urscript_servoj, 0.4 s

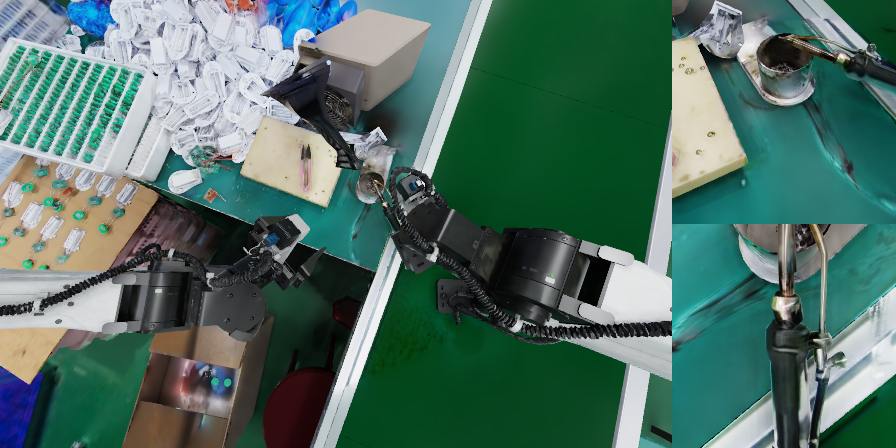R joints 65 58 37 -48 14 30, 127 -129 90, 36 23 -90, 54 -84 0, 61. L joints -90 48 16 -6 -39 -25, 104 65 108, 62 -62 -48, -71 -71 -1, 78. Camera 51 0 552, 17 3 -99, 5 -100 -2
servoj([1.1390, 1.0096, 0.6467, -0.8317, 0.2370, 0.5231]) # right
rq_move(90) # right
servoj([-1.5767, 0.8319, 0.2709, -0.0993, -0.6722, -0.4428]) # left
rq_move(43) # left

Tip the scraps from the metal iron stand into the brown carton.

servoj([1.1382, 0.9918, 0.6784, -0.8825, 0.2367, 0.5235]) # right
rq_move(87) # right
servoj([-1.5767, 0.8319, 0.2709, -0.0976, -0.6722, -0.4428]) # left
rq_move(38) # left
